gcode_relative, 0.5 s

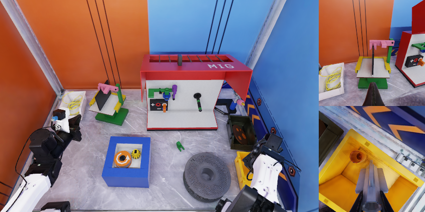R 183 -473 95, 21 -31 -93, -85 -53 -1, 25. L 338 268 257, 96 -26 -8, -26 -97 -1, 0. Camera -127 -58 873, 65 -1 -76, -1 -100 0

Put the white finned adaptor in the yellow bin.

T1 G91 G1 X-0.5 Y0.0 Z0.4 A-0.3 B0.0 C0.0 S13.8
